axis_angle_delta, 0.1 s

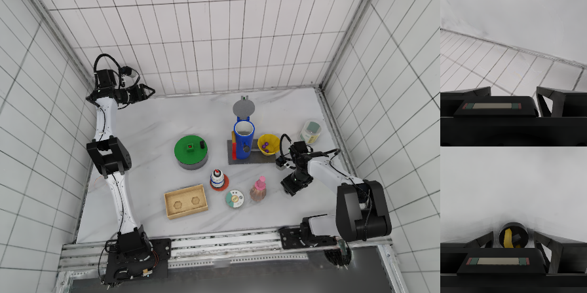R 193 -288 16, 1 1 -100, -50 87 0, 59. L 630 295 163, 57 -62 -53, 33 77 -55, 66. Camera -121 13 933, 50 -2 -86, -7 -100 -2

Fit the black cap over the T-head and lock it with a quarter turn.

right position: 0.1 -0.1 -0.1; rotation: -0.66 0.71 -0.23 0.5; gripper: 3.4
left position: 0.0 0.0 0.0; rotation: -0.19 -0.96 -0.21 0.1
